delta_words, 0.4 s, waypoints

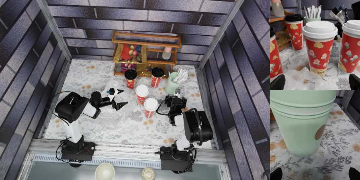R 316 922 514, 27 40 88, 96 -12 -25, 95. L -56 867 480, 95 5 32, 32 -2 -95, 95. Camera 1002, 2 85 53, 100 -2 0

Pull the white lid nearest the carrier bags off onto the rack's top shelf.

L right 20 away 2 tipaway 1 cw 1 tipright 1
